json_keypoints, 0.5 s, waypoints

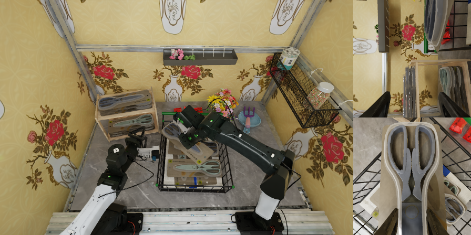R 288 12 227, 36 26 -90, 65 -76 3, 38. L 309 201 242, 91 -39 -10, -11 1 -99, 67. Camera -127 57 884, 64 0 -77, -1 -100 0
{"right": {"points": [245.1, -19.1, 335.0, 269.1, 34.4, 226.4, 306.5, -9.7, 228.3]}, "left": {"points": [199.5, 248.5, 254.2, 304.5, 201.9, 198.6, 313.8, 200.8, 285.0]}}

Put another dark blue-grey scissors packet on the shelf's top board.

{"right": {"points": [247.7, -25.6, 372.7, 280.9, 26.2, 269.2, 295.8, 12.9, 269.3]}, "left": {"points": [173.8, 207.7, 252.4, 269.5, 140.6, 200.7, 274.8, 138.2, 288.4]}}
